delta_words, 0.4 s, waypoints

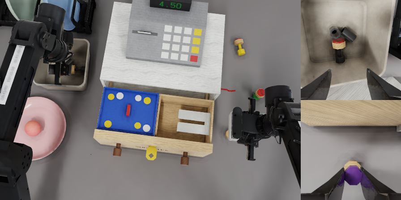R 263 842 144, -33 94 3, 13 1 99, 21. L -227 784 352, 2 97 25, 4 -25 97, 45. Camera 907, 2 96 28, 100 -2 0

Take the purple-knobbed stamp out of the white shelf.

R left 2 down 12 away 2 tipaway 0 close 21 L left 1 ccw 1 open 1
